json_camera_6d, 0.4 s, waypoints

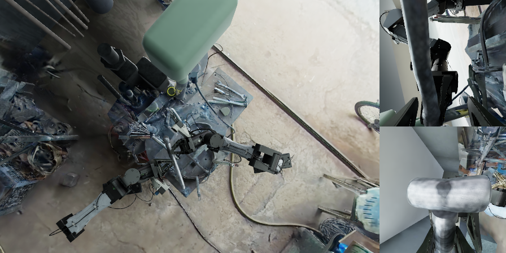R -78 108 963, -87 35 -35, -34 7 94, 26. L -85 156 975, 90 -31 32, -32 5 95, 65. Camera 2073, -1 -5 -100
{"right": {"position": [-0.078, 0.108, 0.963], "rotation": [-0.350, -0.935, -0.057, -0.343, 0.071, 0.937], "gripper": 0.026}, "left": {"position": [-0.085, 0.156, 0.975], "rotation": [0.313, 0.948, 0.053, -0.317, 0.052, 0.947], "gripper": 0.065}}

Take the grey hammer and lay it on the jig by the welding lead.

{"right": {"position": [-0.077, 0.108, 0.960], "rotation": [-0.350, -0.935, -0.061, -0.347, 0.069, 0.935], "gripper": 0.006}, "left": {"position": [-0.064, 0.143, 0.968], "rotation": [0.330, 0.941, 0.077, -0.309, 0.030, 0.951], "gripper": 0.058}}
